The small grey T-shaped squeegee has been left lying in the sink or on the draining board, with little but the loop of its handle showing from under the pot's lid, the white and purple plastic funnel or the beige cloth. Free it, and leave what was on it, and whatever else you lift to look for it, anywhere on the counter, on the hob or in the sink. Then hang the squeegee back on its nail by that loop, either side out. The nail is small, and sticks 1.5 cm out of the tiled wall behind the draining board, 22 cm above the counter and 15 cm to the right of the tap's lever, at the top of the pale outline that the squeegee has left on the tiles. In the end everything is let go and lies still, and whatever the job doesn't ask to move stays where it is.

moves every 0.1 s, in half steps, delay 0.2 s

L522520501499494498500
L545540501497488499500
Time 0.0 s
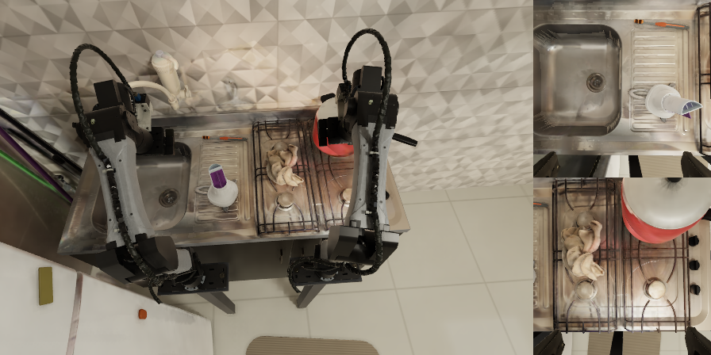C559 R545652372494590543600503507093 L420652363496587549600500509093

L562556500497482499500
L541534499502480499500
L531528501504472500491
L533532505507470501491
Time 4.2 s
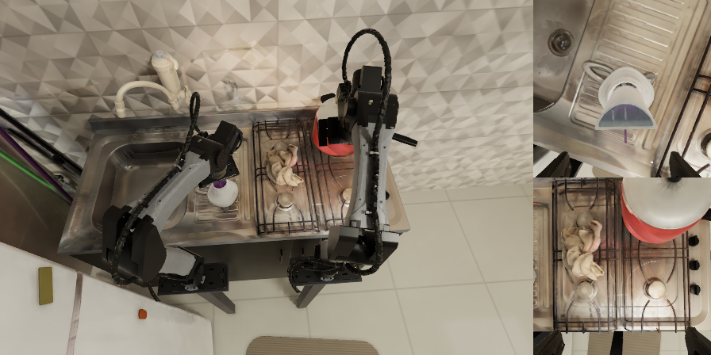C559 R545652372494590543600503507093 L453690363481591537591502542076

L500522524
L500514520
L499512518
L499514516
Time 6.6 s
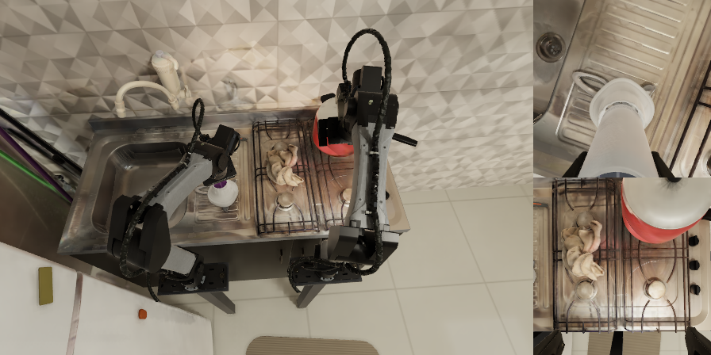C559 R545652372495590543600503507093 L452698368483591539591500541047

L501496502502500499505
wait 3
L498460501
L496422502
L467418500502494504500
L434434495504488509500
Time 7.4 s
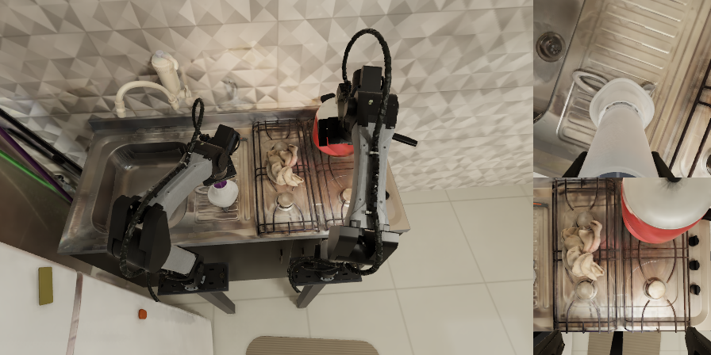C559 R545652372495590543600503507093 L453695368483591538591499541047

L415466482500486513500
L406486478496488515500
L406494482499488516500
L402500484499488518500
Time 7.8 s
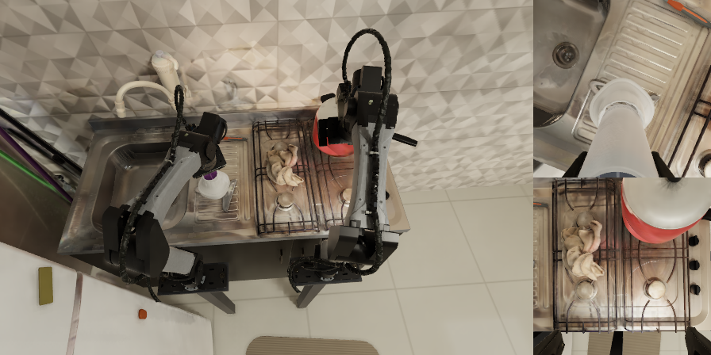C559 R545652372495590543600503507093 L443686369480590540588499548047

L431500488500494515500
L432502496502496514500
L426502501504496514500
L410506500504494514500
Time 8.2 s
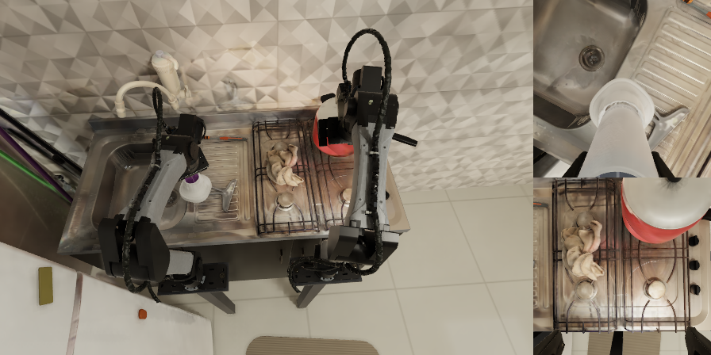C559 R545652372495590543600503507093 L430687366473589537585504553047

L435502502503496512500
L439508506505502511500
L436512510504504509500
L418520509502502510500
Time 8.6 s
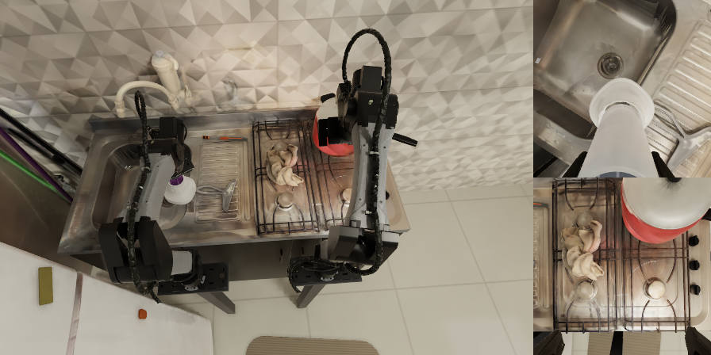C559 R545652372495590543600503507093 L418689366468588536582507557047

L441512510503504507500
L447520518503508505500
L443532520501508502500
L424542517499506503500
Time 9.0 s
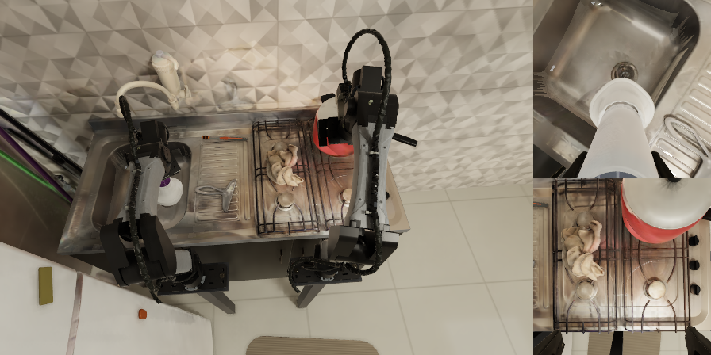C559 R545652372495590543600503507093 L407691365465586536581509558047

L445532514499506503500
L448530520502506499500
L444530522504506498500
L425538519503502497500
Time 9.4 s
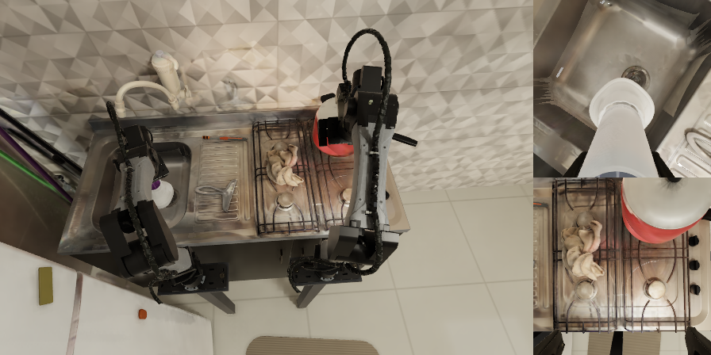C559 R545652372495590543600503507093 L397696366465587534581510558047

L444528517
L446524521505504496500
L439522526506502495500
L421528525506498493500
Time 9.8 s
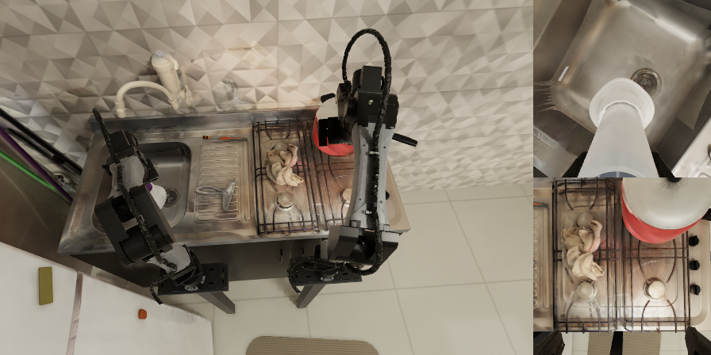C559 R545652372495590543600503507093 L388703365467589531580509559047

L438516524507498497500
L442514527507500497500
L437518527509500496500
L420528526507498492500
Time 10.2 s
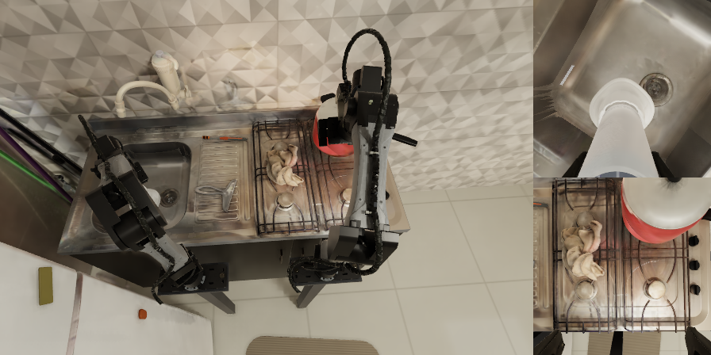C559 R545652372495590543600503507093 L378709365471591529578505562047

L439522520506498495500
L449532519505500496500
L459538521505500497500
L456546525507500497500
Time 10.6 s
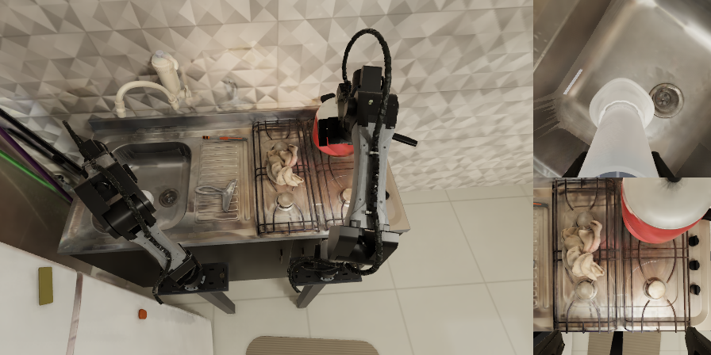C559 R545652372495590543600503507093 L369714366474592528576502565047

L460548518505498497500
L471540518506500499500
L479530521507502501500
L481526522508502503500
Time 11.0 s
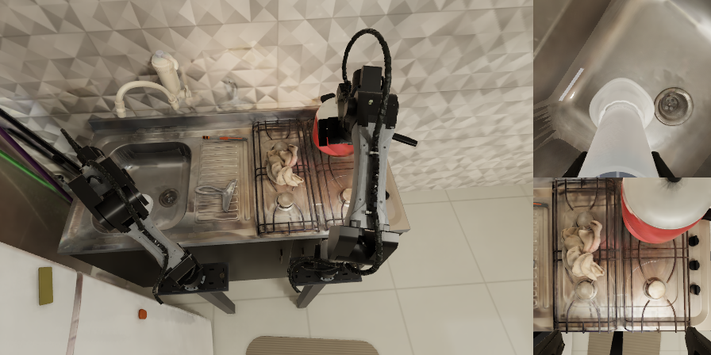C559 R545652372495590543600503507093 L364724366477593527575500566047

L483524517508502503500
L488520512
L493522508
L498526505
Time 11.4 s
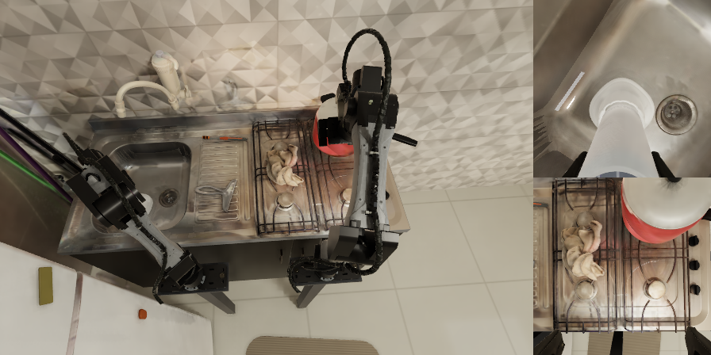C559 R545652372495590543600503507093 L362726368475592530576499565047

L502534504
L504532500
L504528500
L503524501
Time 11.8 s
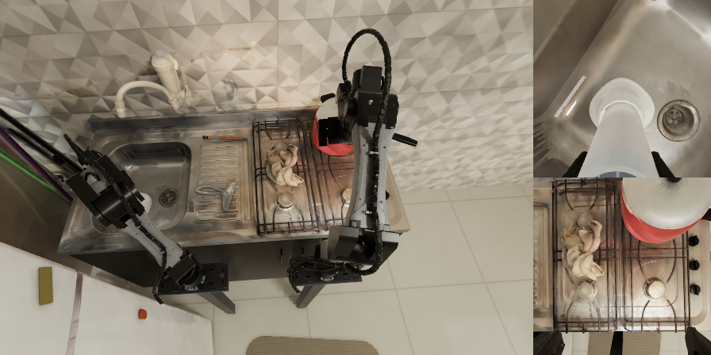C559 R545652372495590543600503507093 L361728368475592531576499565047

L502520504
L503518501
L504518500
L504516500
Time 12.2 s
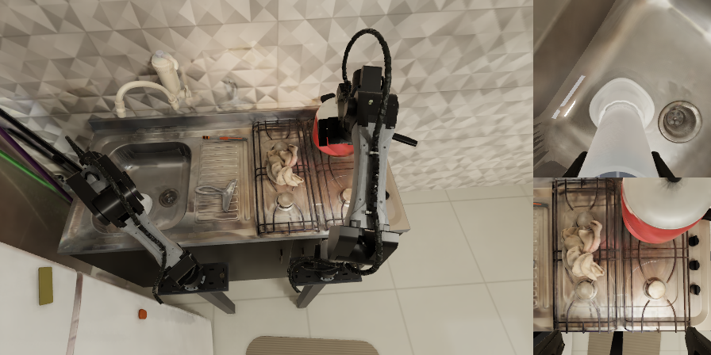C559 R545652372495590543600503507093 L361729369474592531576499565047

L504516500
L504514498
L504510498
hold
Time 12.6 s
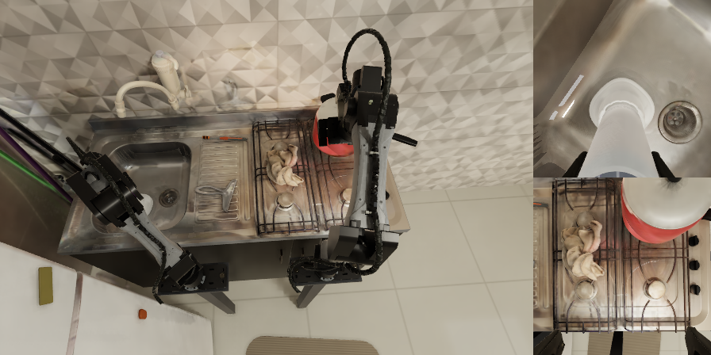C559 R545652372495590543600503507093 L361730369475592531576499565047

hold
hold
hold
hold
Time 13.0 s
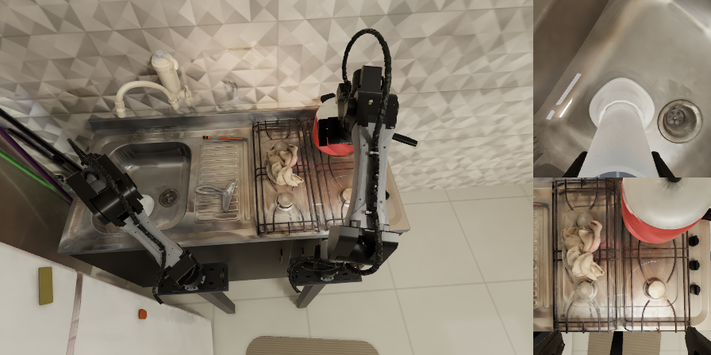C559 R545652372495590543600503507093 L362731368476592531576498565047

hold
L500500500497500499522
L500500500497500499522
L500500500497500499513
hold
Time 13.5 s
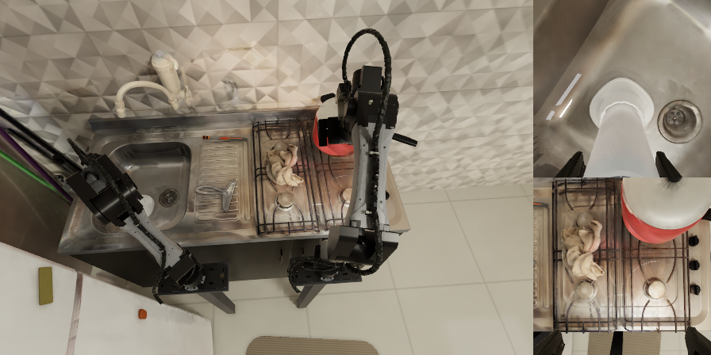C559 R545652372495590543600503507093 L362731369476592531576498565061

hold
hold
hold
hold
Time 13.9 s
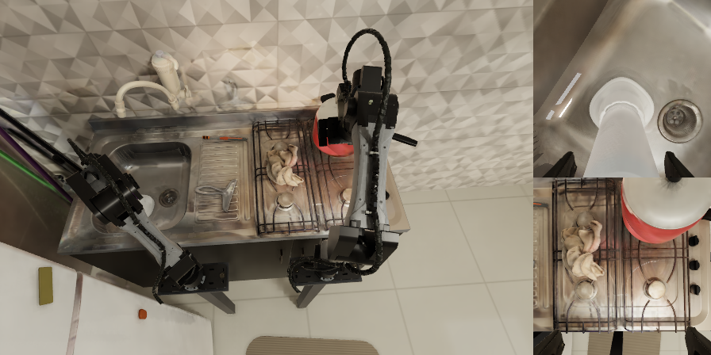C559 R545652372495590543600503507093 L361731369476592531576498565068

hold
hold
hold
hold
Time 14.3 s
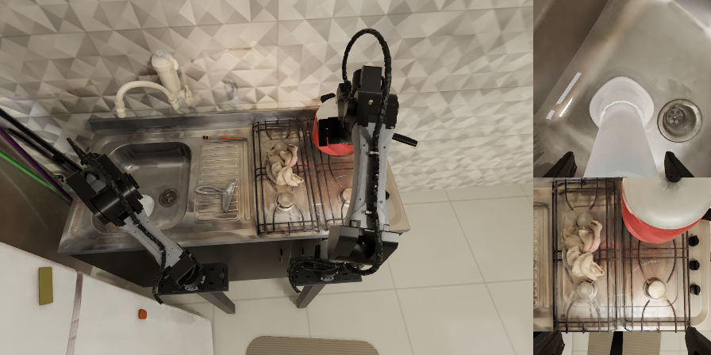C559 R545652372495590543600503507093 L362731368477592531576498565068

L510454493500498500500
L520410486500496500500
L545408477499486498495
L563414473499476498495
L579444470496472495495
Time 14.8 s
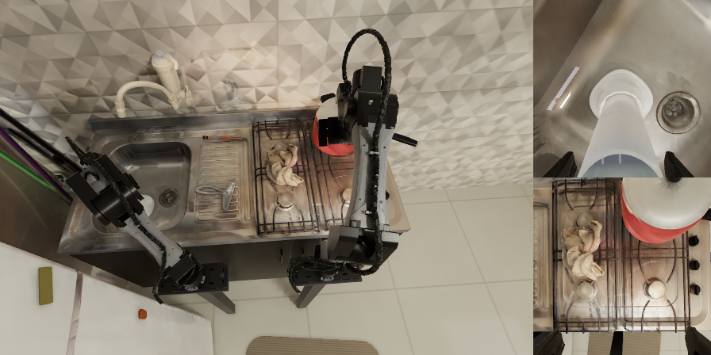C559 R545652372495590543600503507093 L364725366478593528575498566066

L598488468489470485491
L601508466486466480492
L600510473486464480500
L573502477491470486500
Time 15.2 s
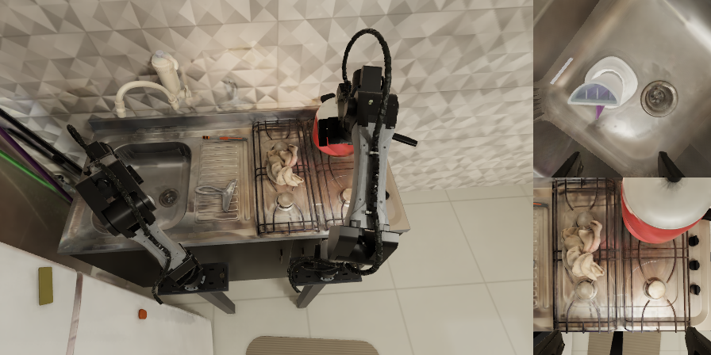C559 R545652372495590543600503507093 L374718365477594525570498572057

L570492485493472485495
L575490490493472485495
L588488495492470482500
L571486496493476485500
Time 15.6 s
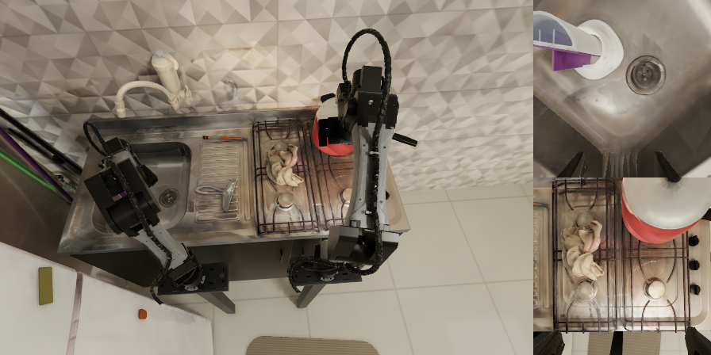C559 R545652372495590543600503507093 L388720364484597516560496580050

L568482499493476485500
L572480504495474485500
L586480509493472481500
L573486506494478483500
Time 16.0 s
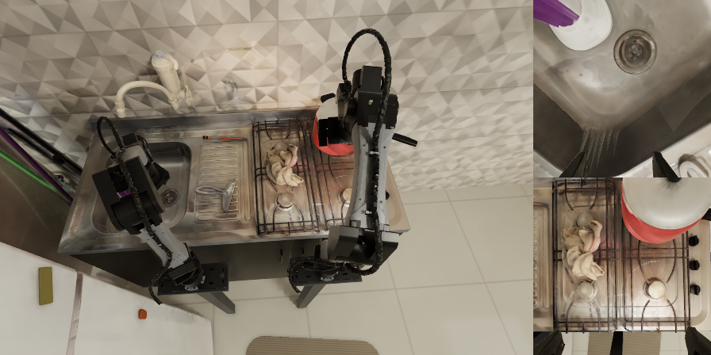C559 R545652372495590543600503507093 L399720366489599511553496585050

L573490501492476482495
L578496497489472481495
L591498497487470477500
L575500496489476481500
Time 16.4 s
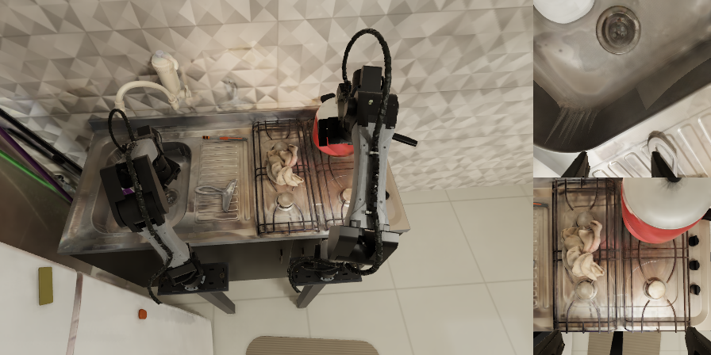C559 R545652372495590543600503507093 L411718369495599509546494589046

L574500494487474482500
L579500494485472483500
L586498495485470483500
L576498493486476484500
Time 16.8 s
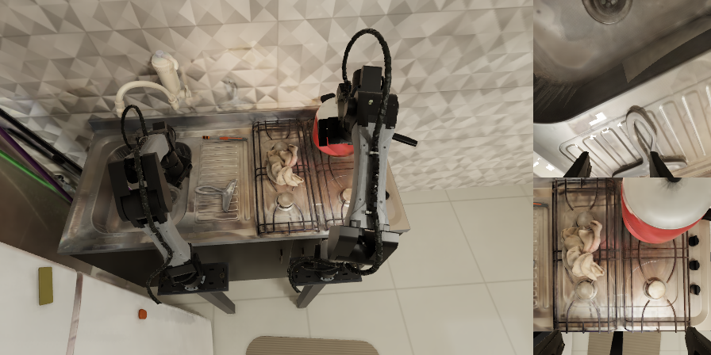C559 R545652372495590543600503507093 L421718371502600506539494592046

L564498490487476486500
L552500489488476488500
L548500489488478488500
L545500488489482490500
